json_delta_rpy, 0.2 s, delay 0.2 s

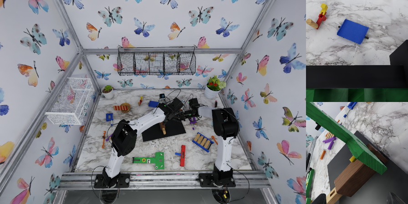R 391 -77 75, -3 95 -30, 71 -19 -68, 67. L 395 5 162, 69 14 -71, 20 -98 0, 31. Camera -117 68 881, 63 0 -78, -1 -100 0

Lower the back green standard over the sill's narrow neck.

{"left": {"position": {"x": -1.6, "y": 0.3, "z": -6.9}, "rotation": {"roll": 0.3, "pitch": 0.9, "yaw": -0.1}, "grip": 0.00}}
